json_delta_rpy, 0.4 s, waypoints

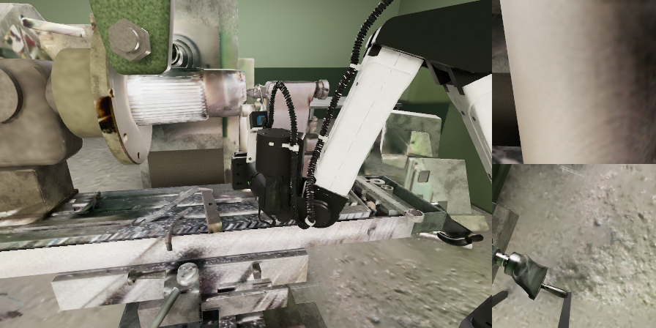R 274 -271 313, 46 0 -89, 2 -100 1, 94. L 426 439 140, 96 -28 2, -28 -96 0, 37. Camera -35 693 320, 83 -44 -35, -47 -88 0

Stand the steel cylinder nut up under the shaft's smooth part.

{"right": {"position": {"x": 0.0, "y": 0.0, "z": 0.2}}, "left": {"position": {"x": 105.1, "y": 17.7, "z": -27.7}, "rotation": {"roll": 1.4, "pitch": -6.8, "yaw": -5.1}, "grip": 0.00}}
